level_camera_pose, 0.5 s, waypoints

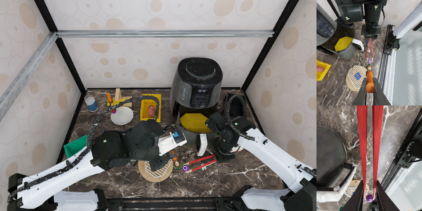R 262 726 299, 2 100 1, 27 1 -96, 25. L 50 569 243, 69 69 21, 29 0 -96, 15. Camera 884, 0 78 63, 100 -1 0
R566681325502600501527501404025 L513642311569569521529500404015

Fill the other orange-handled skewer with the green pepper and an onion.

R566682325502600501526501404014 L517643312570568521529500404000
